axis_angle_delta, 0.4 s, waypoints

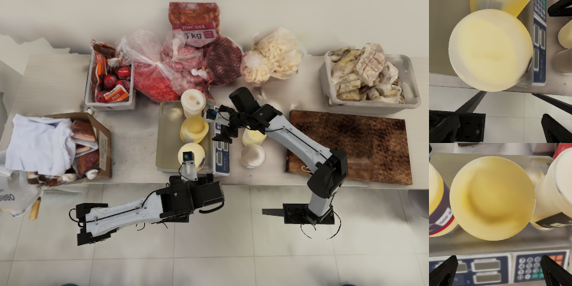R 323 93 188, 3 71 -71, 100 -4 0, 94. L 119 168 217, 48 1 -88, 8 -100 3, 95. Camera 16 89 954, 30 1 -95, 1 -100 -1

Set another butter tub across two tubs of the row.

right position: -0.4 0.5 0.0; rotation: 0.02 0.46 0.89 1.9; gripper: 9.4
left position: 0.7 0.6 0.2; rotation: 0.62 -0.68 0.40 3.9; gripper: 9.5
